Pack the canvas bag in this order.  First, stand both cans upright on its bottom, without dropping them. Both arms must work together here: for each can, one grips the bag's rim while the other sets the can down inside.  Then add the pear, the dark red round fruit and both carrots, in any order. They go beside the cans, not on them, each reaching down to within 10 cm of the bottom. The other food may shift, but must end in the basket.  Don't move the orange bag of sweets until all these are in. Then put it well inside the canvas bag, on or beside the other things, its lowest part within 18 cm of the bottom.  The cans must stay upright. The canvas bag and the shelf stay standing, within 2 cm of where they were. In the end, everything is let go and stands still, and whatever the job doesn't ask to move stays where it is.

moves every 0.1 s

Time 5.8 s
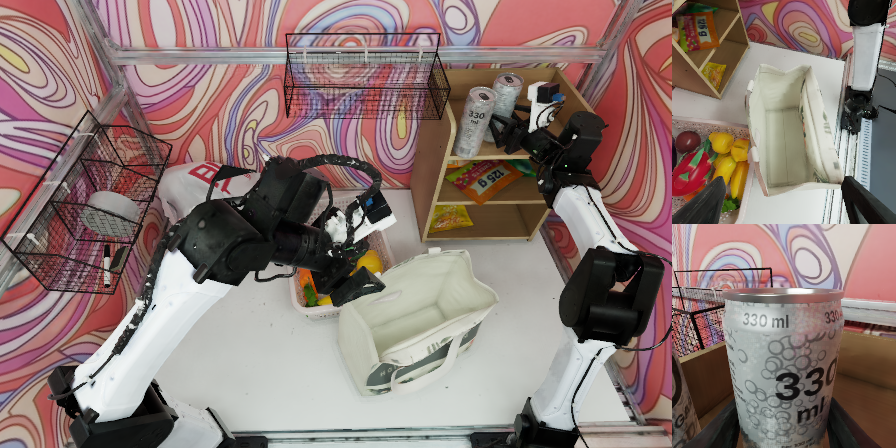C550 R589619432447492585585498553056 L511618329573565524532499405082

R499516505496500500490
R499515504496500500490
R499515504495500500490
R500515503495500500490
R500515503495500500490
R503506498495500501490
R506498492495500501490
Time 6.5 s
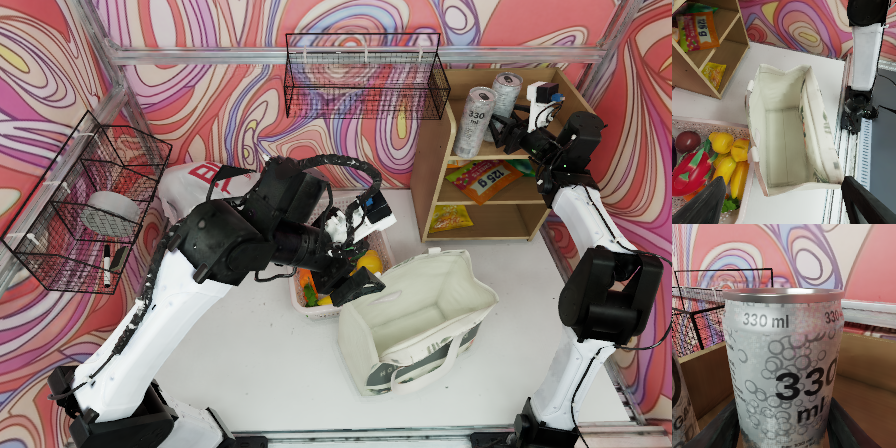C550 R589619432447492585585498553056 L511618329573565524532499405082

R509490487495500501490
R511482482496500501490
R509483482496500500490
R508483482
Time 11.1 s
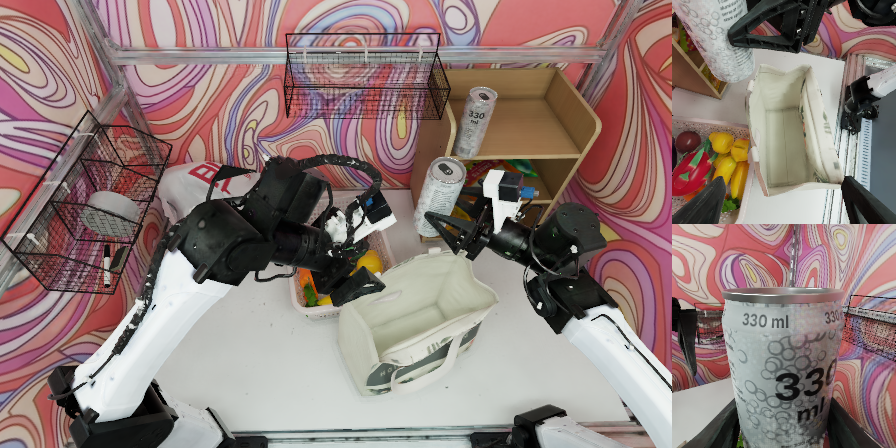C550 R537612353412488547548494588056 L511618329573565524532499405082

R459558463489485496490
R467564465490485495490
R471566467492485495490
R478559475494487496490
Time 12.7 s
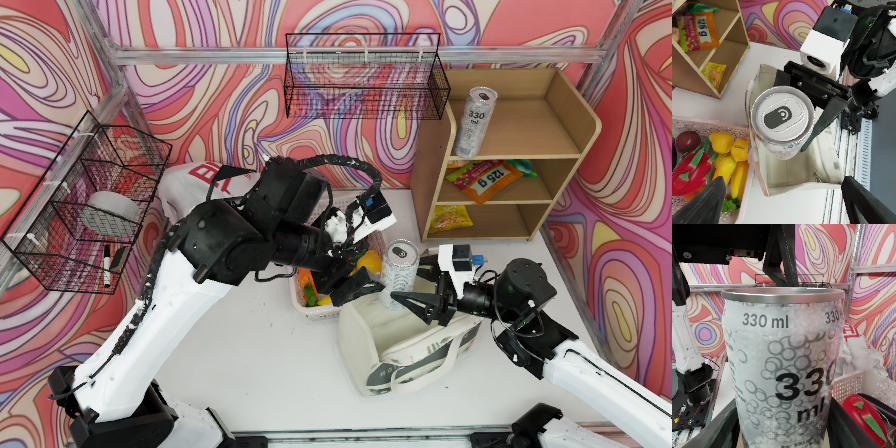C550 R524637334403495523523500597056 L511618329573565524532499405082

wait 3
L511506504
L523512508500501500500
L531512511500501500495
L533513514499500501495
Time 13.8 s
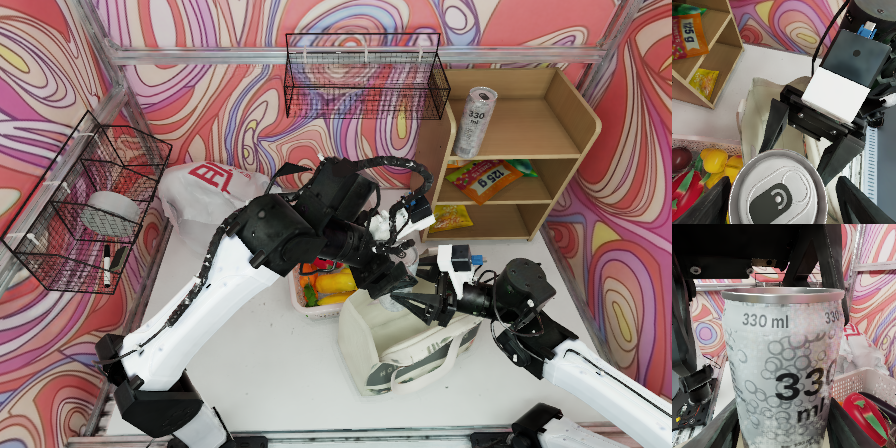C550 R524638334403496523523501597056 L525622333572566522530499404074

R500498500 L502495503501499498471
R500498500 L501496502501499499471
R501498500 L501496502500499499483
R501498501 L502497500500500499489
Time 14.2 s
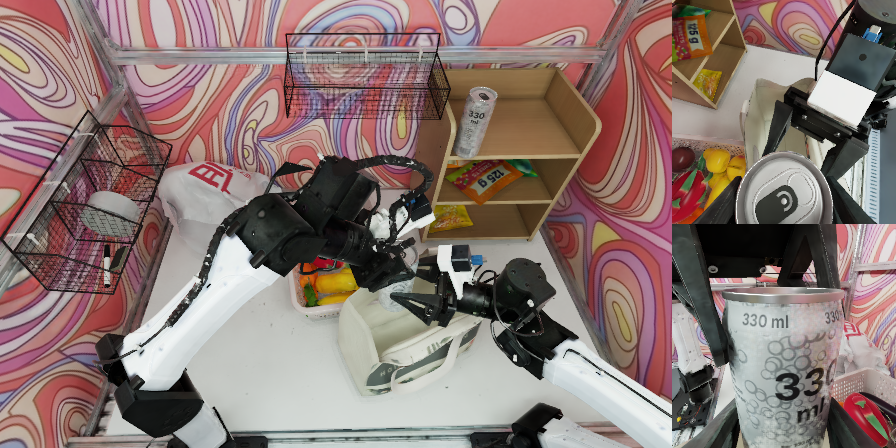C550 R524638334403495522522501597056 L525622334572566523531500405057

R501498501 L502497500500500498489
L501497500500500498489
L501497500
L501498500
L502497500
L501497500
L501497500
L501498500
L501498500
L501498500
L501498500
L501498500
L501498500
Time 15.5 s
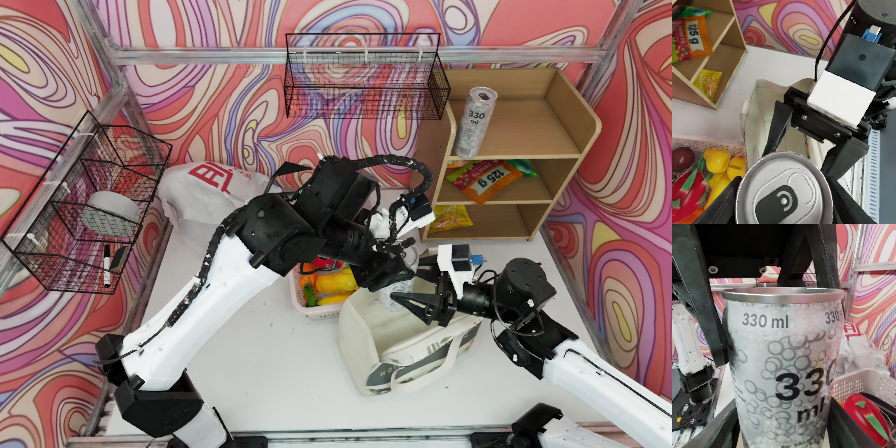C550 R524637334403495522522501597056 L525622334572566523531500405057

L501498500
hold
hold
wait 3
R500500500501500500525
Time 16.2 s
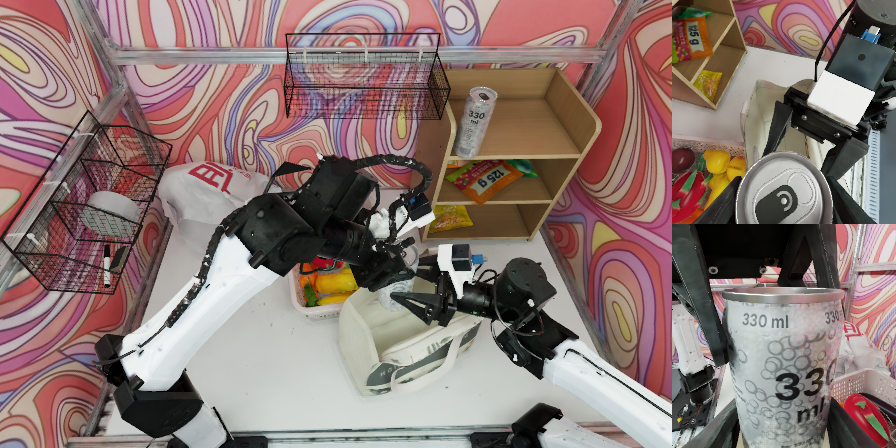C550 R524637334403495522522501597058 L525622334572565523531500405057

R500500500501500500525
R500501500500500499520
R499513500497500497500
R498519501494500496500 L498500501503501502490
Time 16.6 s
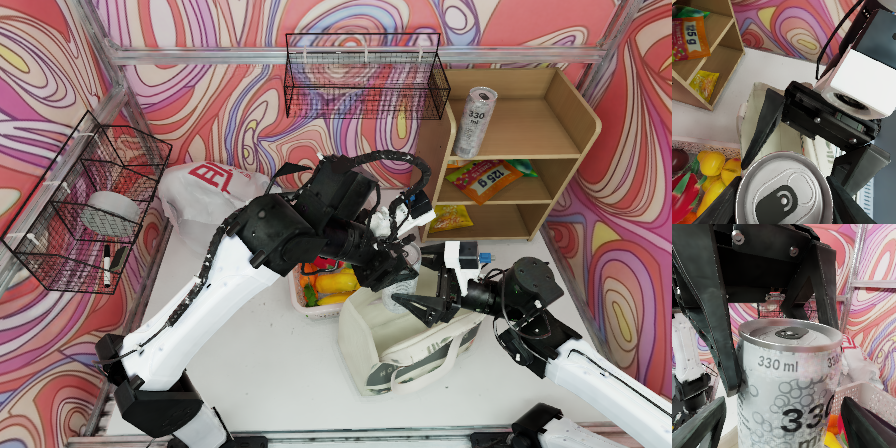C550 R524632334403490523523496597080 L526621333573564522531497405057

R498519501494500496500 L498500502503501502490
R499519502494500496500 L498500501503500502490
R499517501495500497500 L498500501502500502490
R499514501496500497500 L498500501
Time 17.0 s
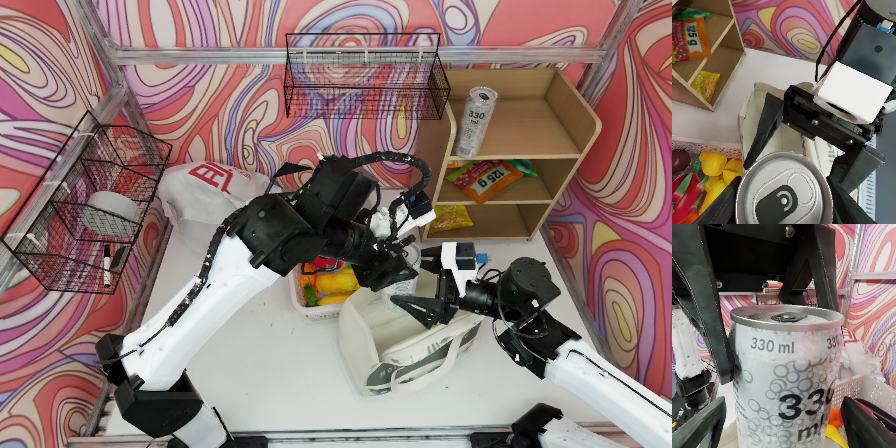C550 R524635334403494523523499597080 L526621334573564523531498405057

R499509500497499498500
R499504501
hold
hold
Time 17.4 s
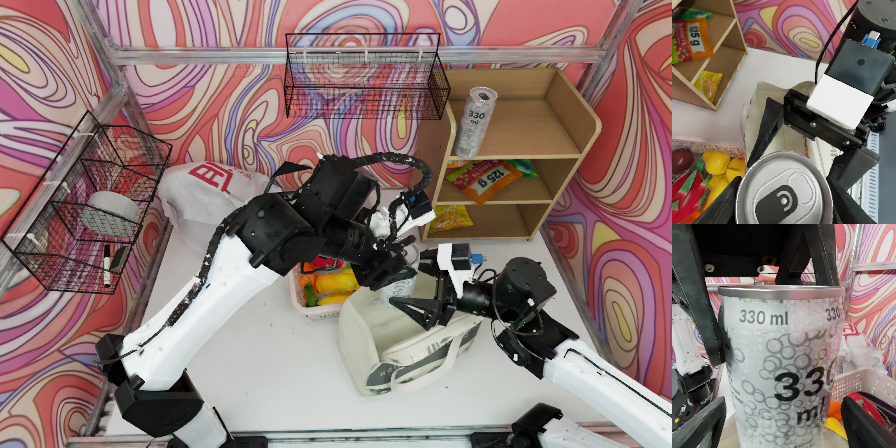C550 R524637334403496523523501597080 L526621334572565523531499405057

R500498498
R500498499
R500498499
R500498499
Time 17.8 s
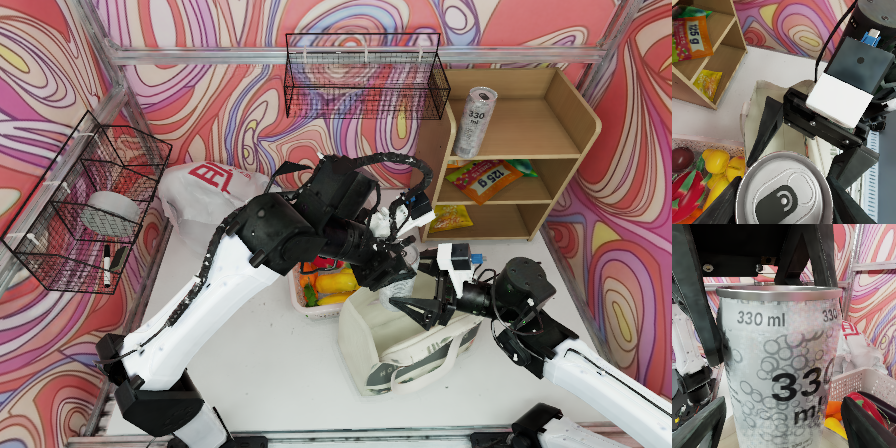C550 R524637334403496523523501597080 L525621334572565523531499405057

R500498499
R500498499
R500498499
R500498499
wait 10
R512499497499500494500
R524499494498501488500
R533500495496499481500
R535504497495496476500
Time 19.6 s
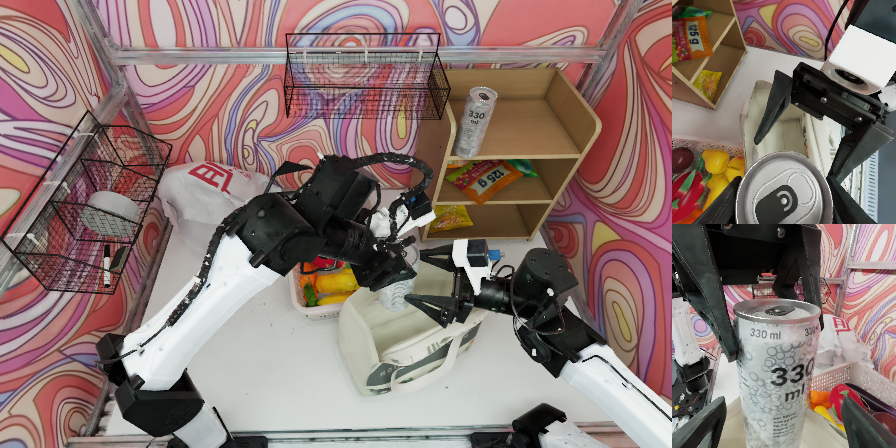C550 R532632334404503526526495596080 L525621334572565523531499405057

R526517505491490473487
R517529508489486472487
R509537512486483473484
R508537510487482474491
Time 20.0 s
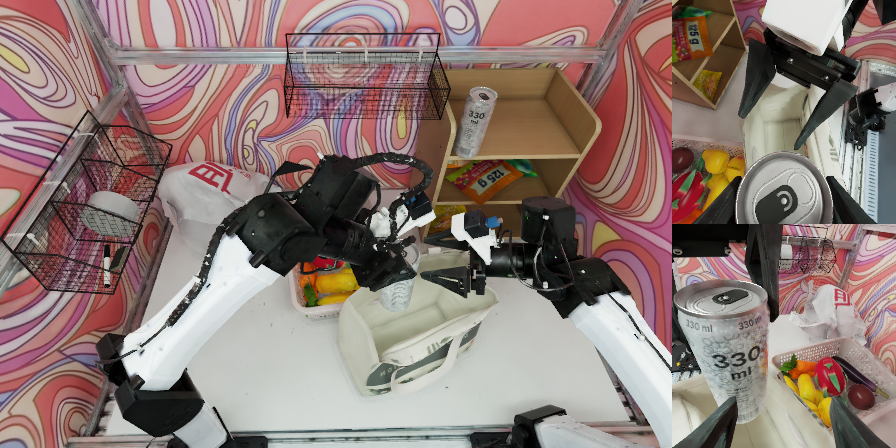C550 R537634344406529519517493598061 L525621334572565523531499405057

R509532508490481474484
R509525507493480475488
R509527506493481476485
R510531506491483476490
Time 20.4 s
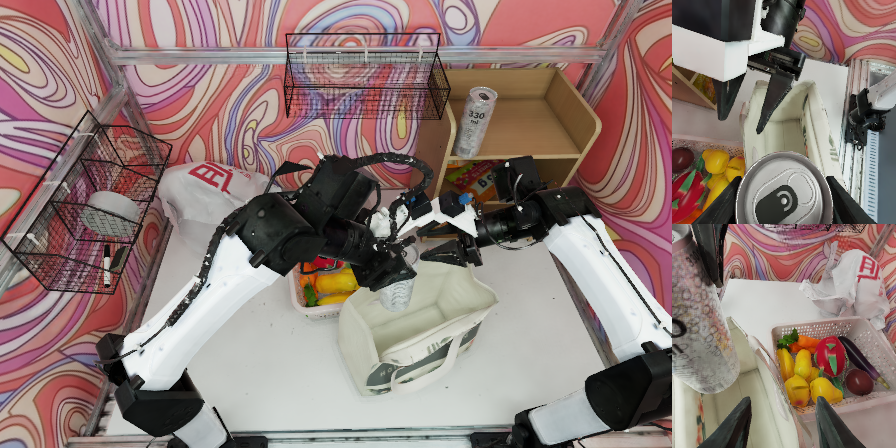C550 R538639353414550503499491600041 L525621334572565523531499405057

R511531501490485478493
R511528499491487480500
R510529492491488485500
R509529490491488488500
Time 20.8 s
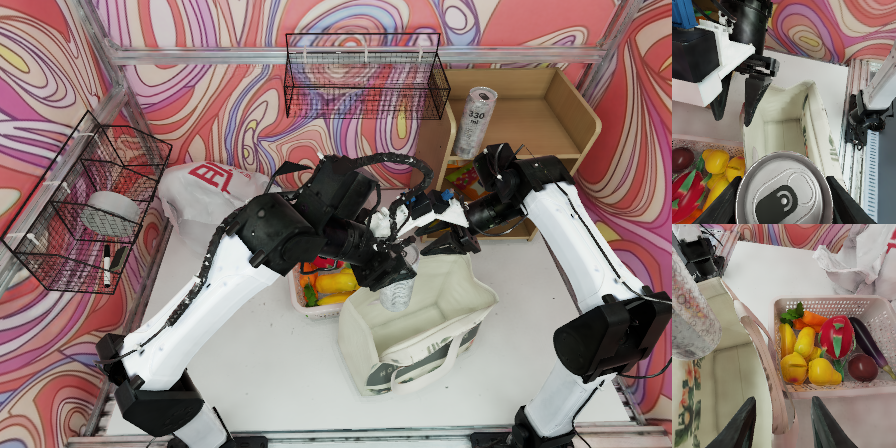C550 R540645358423564494486493599037 L525621334572565523531499405057

R507530487491488492495
R505528488492489494495
R503521487492492496500
R503514487492495497500
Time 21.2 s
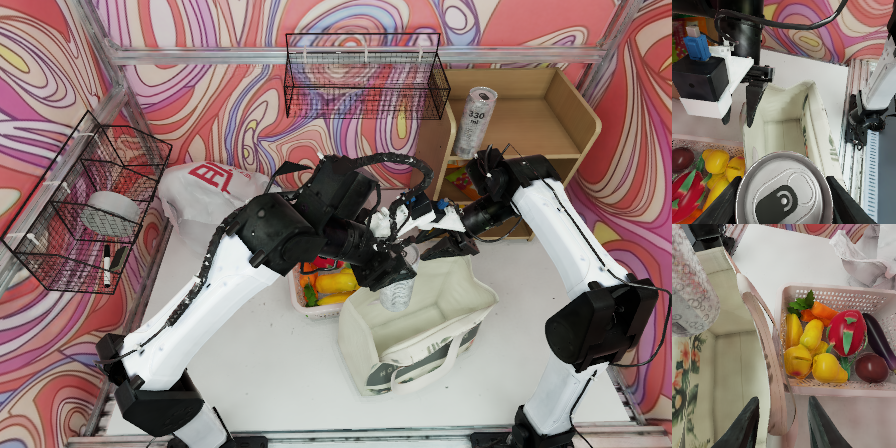C550 R540650359426567489478492597032 L525621334572565523531499405057

R503512487490497497500
R502512487489498497500
R502511487489498497500
R502511487489499497500
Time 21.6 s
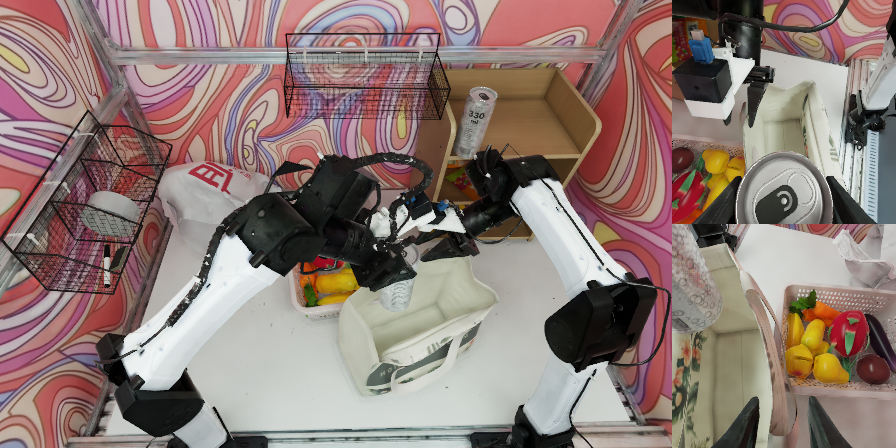C550 R540651358427567487476493597032 L525621334572565523531499405057

R502510488490499497500
R502506489492499498500
R501502492495500499500
R501501495497500500500
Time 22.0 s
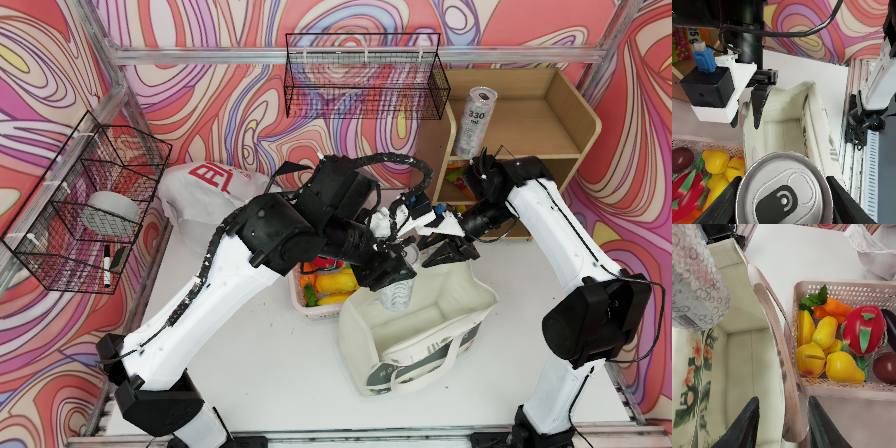C550 R541654356428568482475500597032 L525621334572565523531499405057

R500500497
R500499498
R500498499
R500498499
R500498499
R500498499
R500498499
hold
R500498499
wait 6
R500499498499500500468
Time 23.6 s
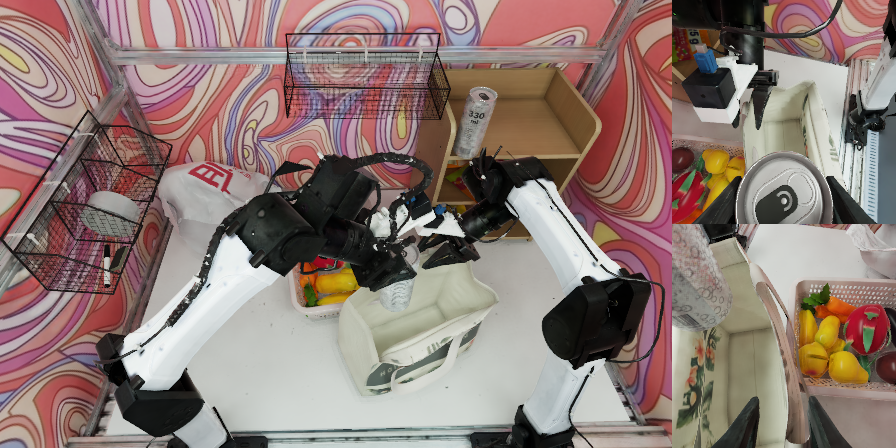C550 R541654356429568481475501597022 L525621334572565523531499405057

R500500498499500500468
R500500498499500500488
R501500498
R501500498
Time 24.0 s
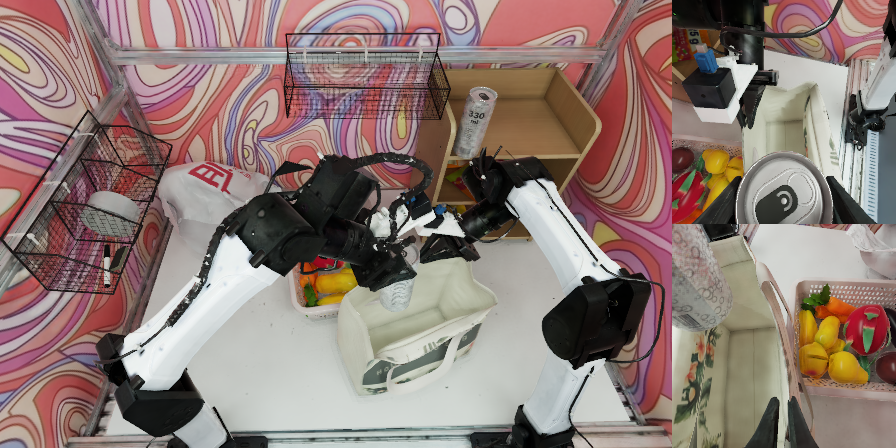C550 R541654356429567481475501597005 L525621334572565523531499405057

R500500498
R500500498
R500500498
R501500498
R500500498
R500500498
R500500498
R501500498
R501500498
R500500498
R500500498
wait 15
L505510500
L510520499501501500490
L517534497
L518541496
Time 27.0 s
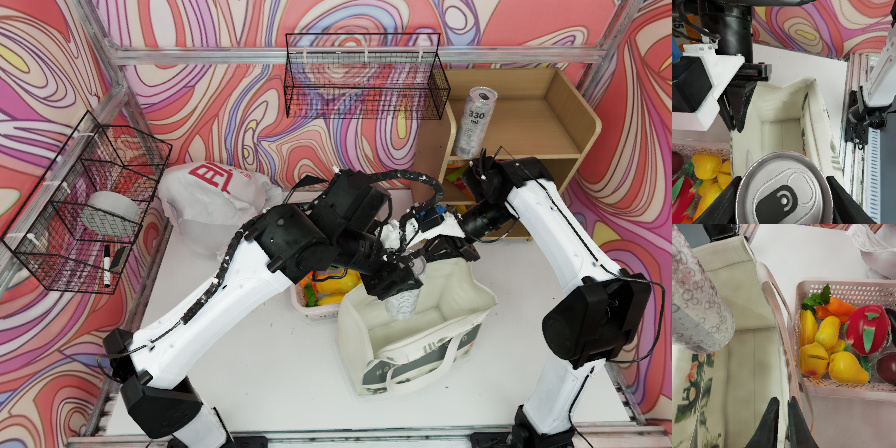C550 R541654356429567481475501597005 L530631333571568520528498404057

L523545496503499499490
L528546498506499497490
L532545501507499495490
L533543504506499495490
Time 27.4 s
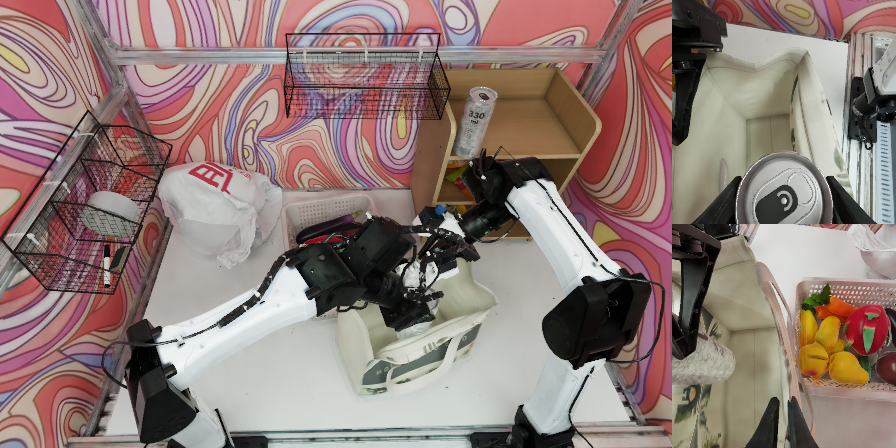C550 R541654356429567481475501597005 L539650329570570517525499403057

L533539510506499494490
L534541514505499495490
L530544515503500497490
L526545514502501498490
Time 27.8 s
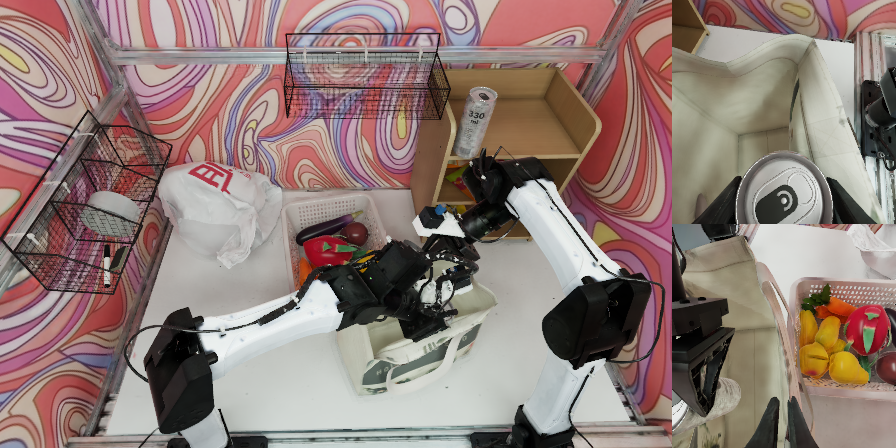C550 R541654356429567481475501597005 L549664331572567517523500403057

L522538513501502498490
L519532511501503497490
L516527510501503497490
L513526509501503497490
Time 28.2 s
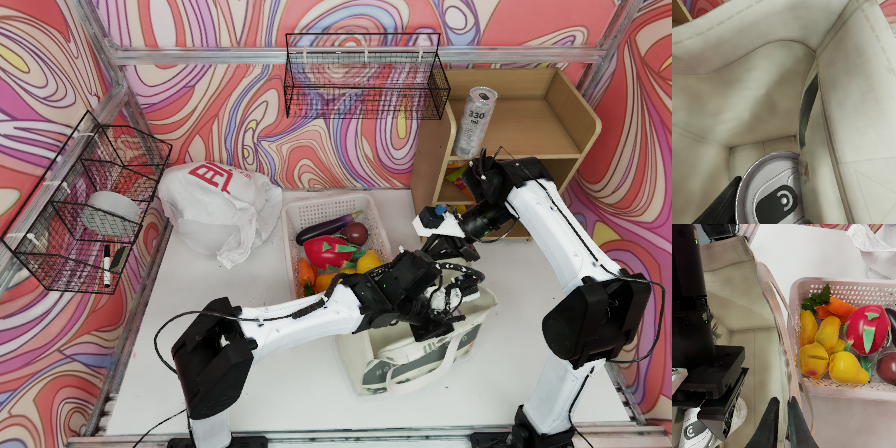C550 R541654356429567481475501597005 L556674334574566515520499402057

L508523507500503498490
L505521506
L502519504
L500518503
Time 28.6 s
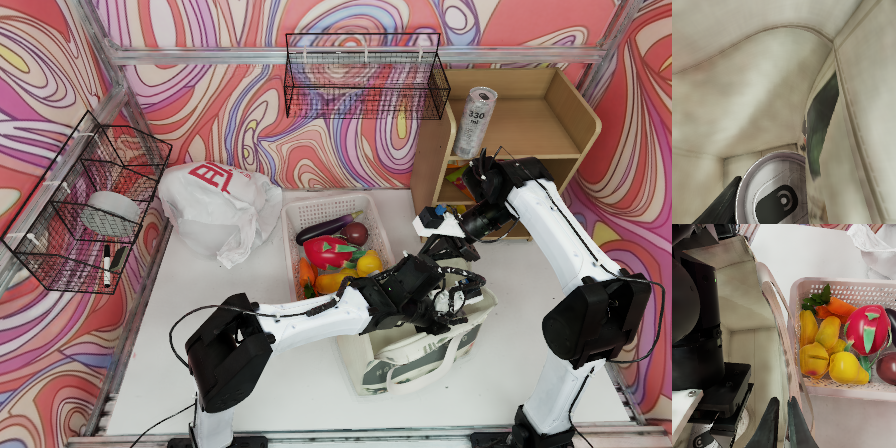C550 R541654356429567481475501597005 L559678335576564513518498402057

L497515502
L496513502
L495511502
L495510501
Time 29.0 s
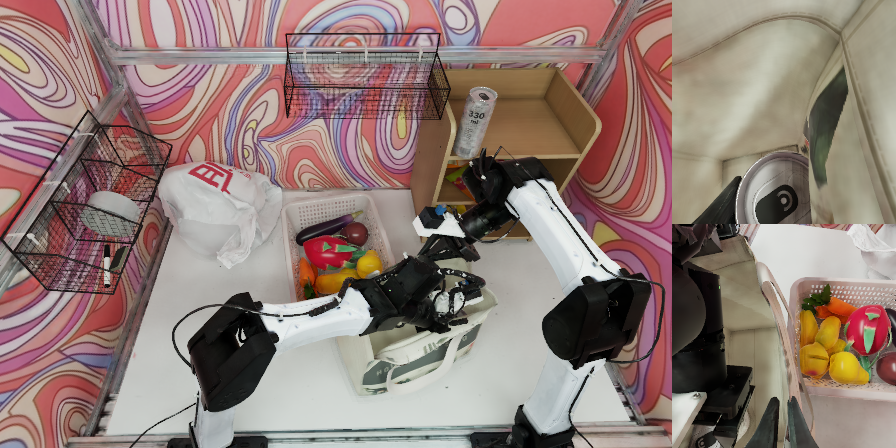C550 R541654356429567481475501597005 L559679335576564513518499402057

L495510501
L495510501
L495509501
L496507502
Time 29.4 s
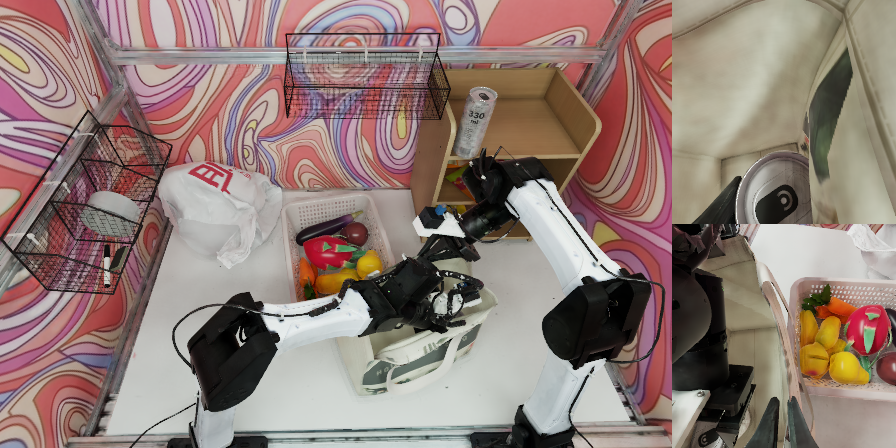C550 R541654356429567481475501597005 L559681335576564512517499402057

L497504502
L497504502
L497504501
L497504501
L497504501
L498504501
L498504500
L498504500
L498504500
L498503500
L498504500
L498503500
L498503500
L498503500
L498503500
L498503500
L498503500
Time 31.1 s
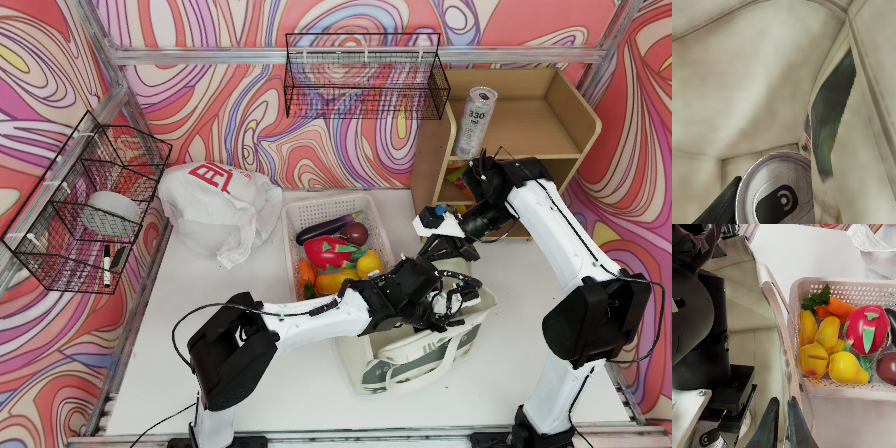C550 R541654356429567481475501597005 L559681335576564513517499402057

L498503500500500501514
L498503500500500501509
L498503499500500501506
L500502496
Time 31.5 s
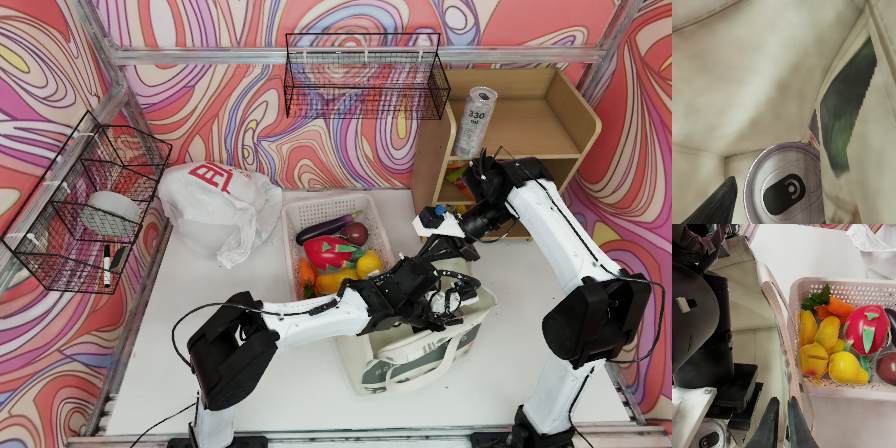C550 R541654356429567481475501597005 L558681336575564514519499402066

R501500498499500500518 L501501496
R501500498499500500518 L501499498
R500500499500500500514
hold
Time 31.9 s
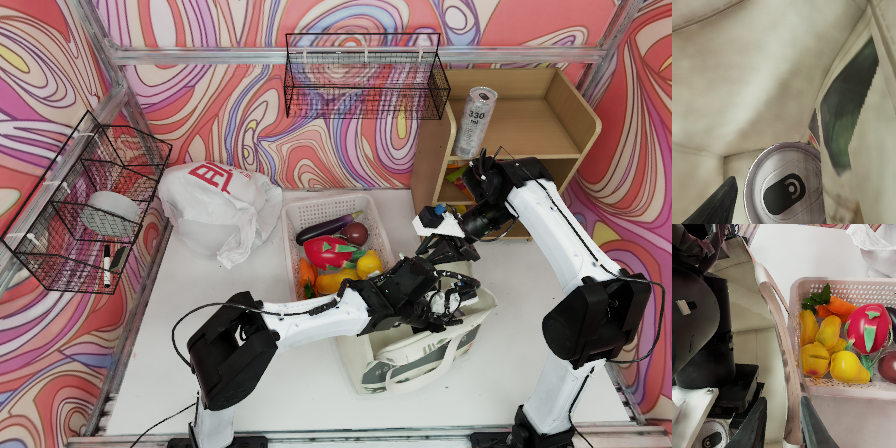C550 R541654356429567481476502597022 L558682336575564514518500402065

hold
hold
L493492498
L486485497
R500484500501506500500 L481478495
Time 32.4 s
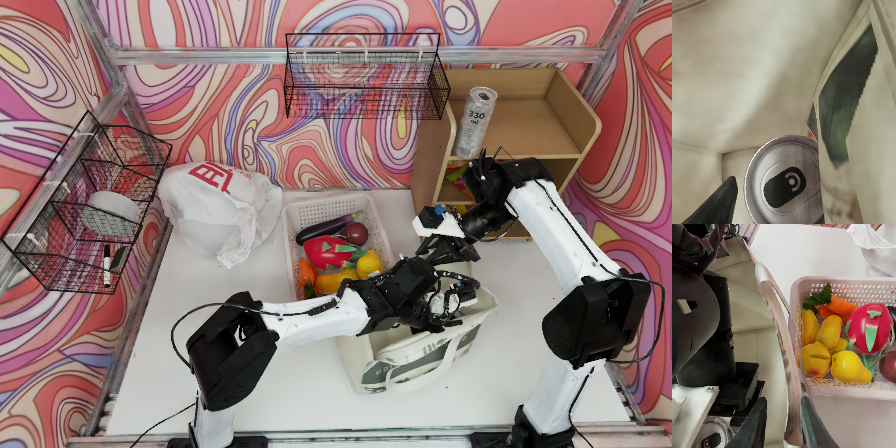C550 R541654355429567481476503597022 L557682336574566513518499402065

R500468500501512500500 L478470492
R505457507502520502500 L478460492501499499500
R510451514503525504500 L479457490
R521460527503529509500 L479453487501498501500
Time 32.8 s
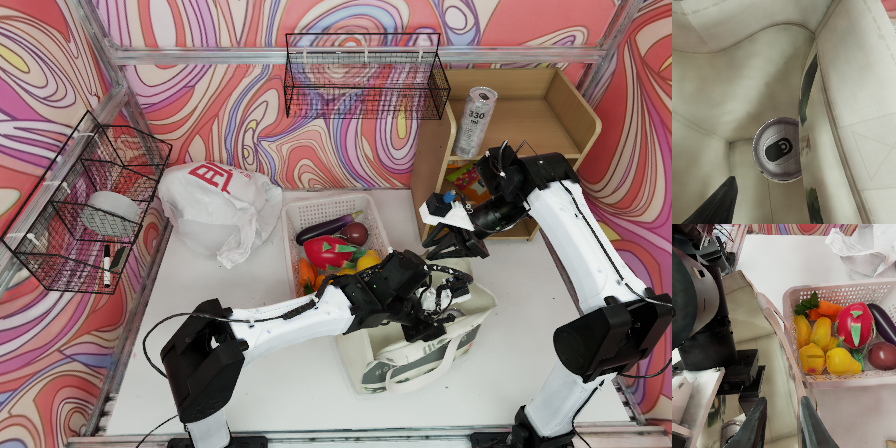C550 R543643353426566492493504600022 L550673333574566514519500402065

R530468543506533513500 L480448486501497502500
R540473559510533518505 L478437487502496502500
R544473572517532520505 L475432485502496501500
R552469580523528523519 L464429485501496501500
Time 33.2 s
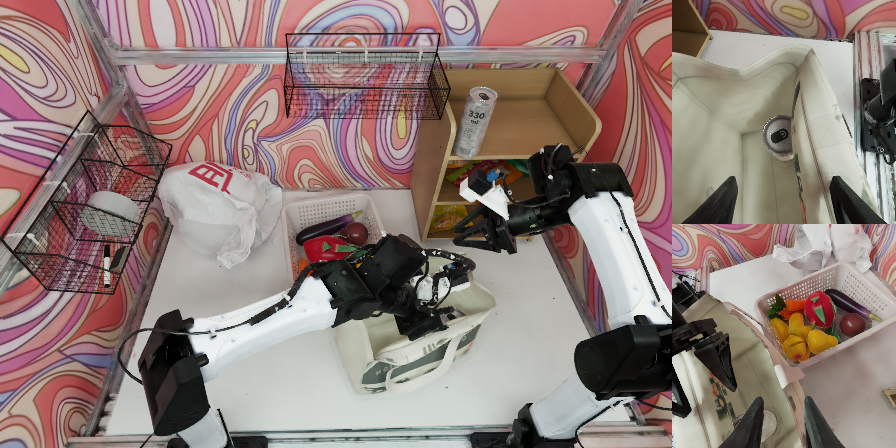C550 R558639360419557515528514595030 L545656331572567518521503402065

R558466582527524524517 L453430487499496502500
R563463579531519525523 L442433490497495503505
R566463575533514524514 L434435493496495503505
R559467567532509520515 L427441493495495504511
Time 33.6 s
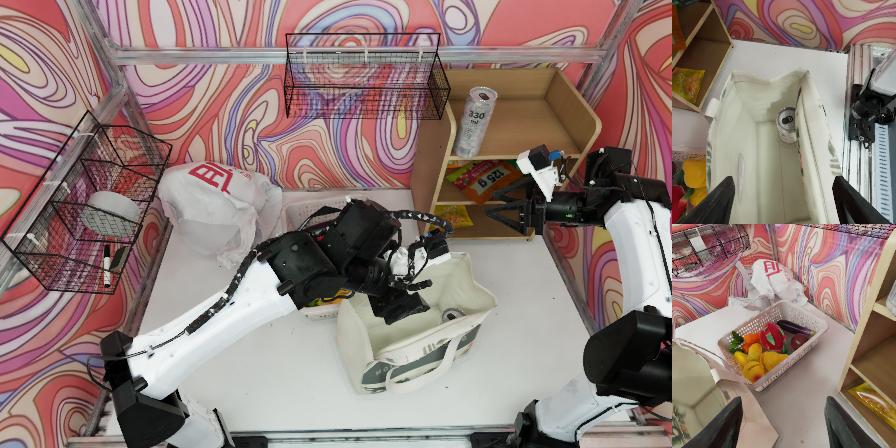C550 R577633377416533542549516586058 L530634330571567522527503404071

R554472560531505516508 L425446489494496505508
R543475549529502511510 L435458485494498505509
R537474541528501507506 L445468483494499505505
R534475536527501504507 L465486482494501505500
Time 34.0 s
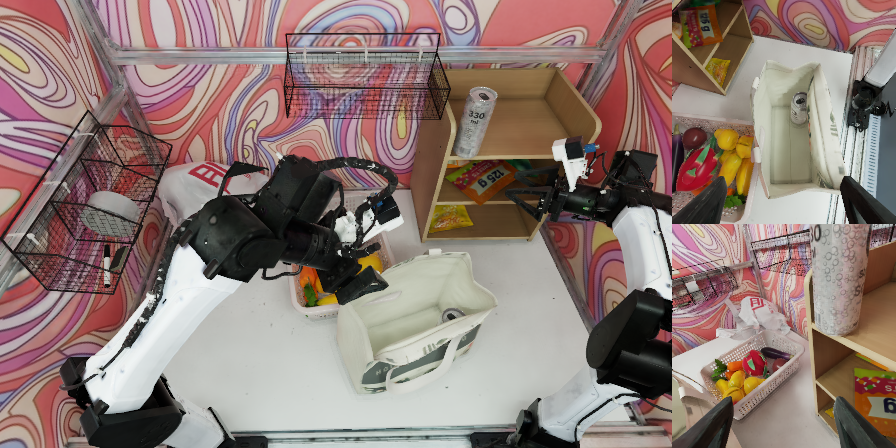C550 R588631387415514550552518584070 L511618330568568526533503406081

R533477533525502502500 L481496484495503504500
R532479531524502501505 L493503488495503503500
R532480529523503500500 L497502492497502501500
R533481528523503500505 L499499495
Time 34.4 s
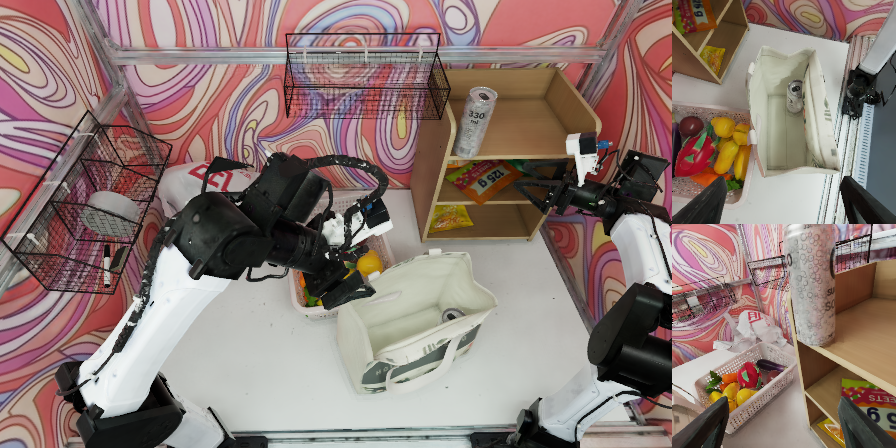C550 R593630391415505552552518584077 L508618327566572523532501405081

R533480526523504500500 L501497497
R529481522523503498500 L500497497
R525482518522503497500 L500497498
R520483514521503496500 L500497499
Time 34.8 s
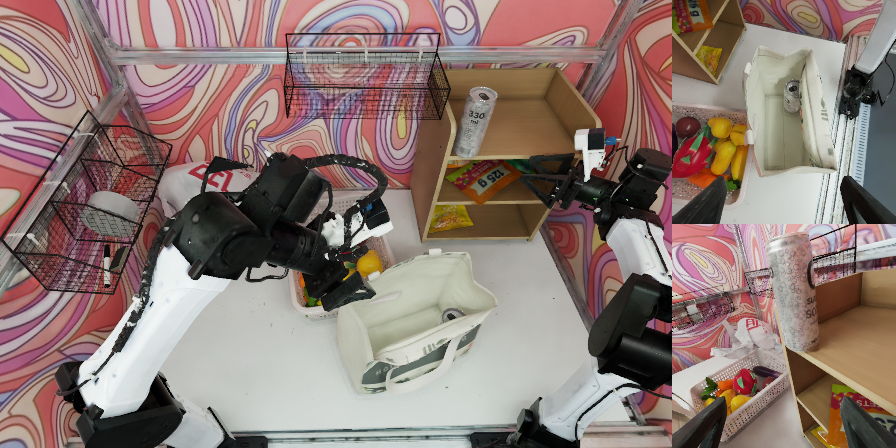C550 R597629395415500552551518584079 L508618326567571521531499405081

R517484511521503494500 L500497500
R513485508520504493500
R510485506520504493500
R507485505519504492500
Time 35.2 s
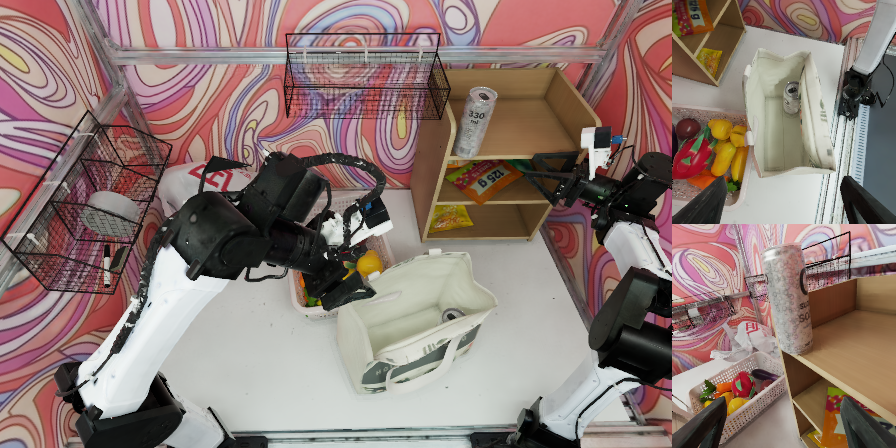C550 R599628396414498552551517585079 L508617326567571522531500405081

R506487506519504492500
R507490507517504492500
R507490507517505493500
R507490506517505493500
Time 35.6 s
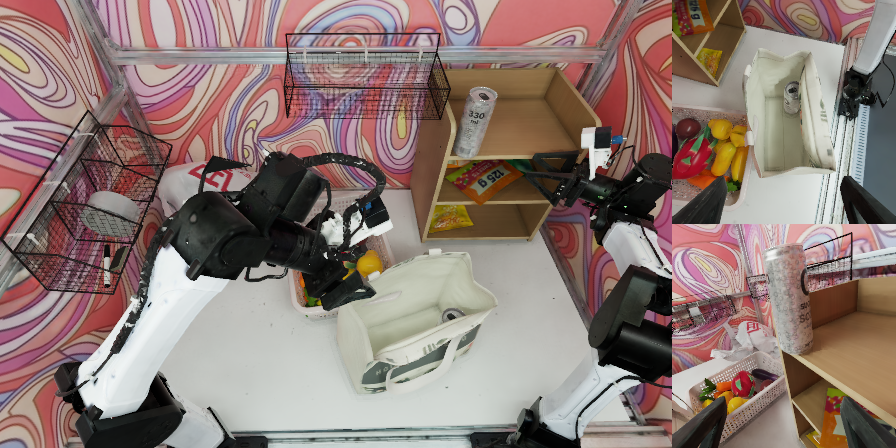C550 R599628396414497551550516585079 L508617326567571522531500405081

R505487504517504492500
R502485501517503492500
R500485499515502493500
R499486498514501493500
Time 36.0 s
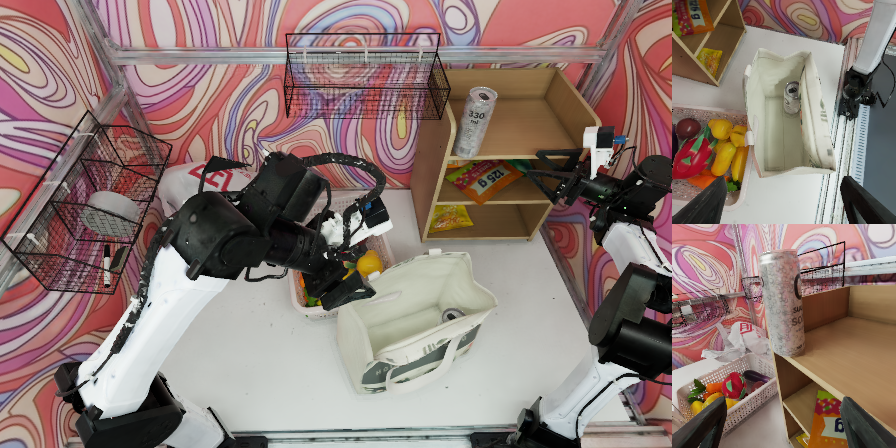C550 R601627398416496554553511584079 L508617326567571522531500405081

R499489498512501494500
R499492498509500495500
R499493499507500496500
R499495499505500497500
